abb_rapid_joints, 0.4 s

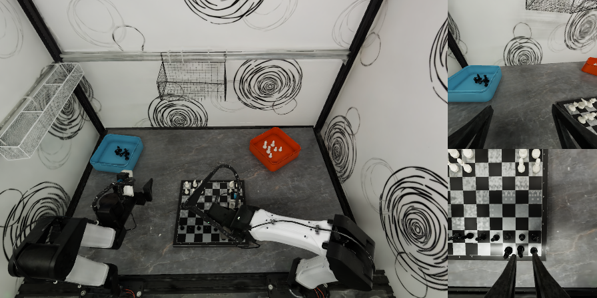R joints 62 80 50 -48 19 60, 175 -101 90, 39 1 -92, -1 -100 -2, 24. L joints -4 85 9 67 5 -1, 352 259 128, 97 -16 -16, -16 -99 2, 90. Camera -135 -55 896, 64 -2 -77, -2 -100 0
T_ROB_R: MoveAbsJ [61.6,79.9,49.7,-48.1,19.2,60.2], vmax, fine, tool0;
T_ROB_R: g_MoveTo 23.7;
T_ROB_L: MoveAbsJ [-4.4,84.9,9.2,66.6,4.6,-0.8], vmax, fine, tool0;
T_ROB_L: g_MoveTo 90.4;

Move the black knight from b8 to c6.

T_ROB_R: MoveAbsJ [63.1,82.3,50.6,-49.6,17.5,62.5], vmax, fine, tool0;
T_ROB_R: g_MoveTo 18.4;
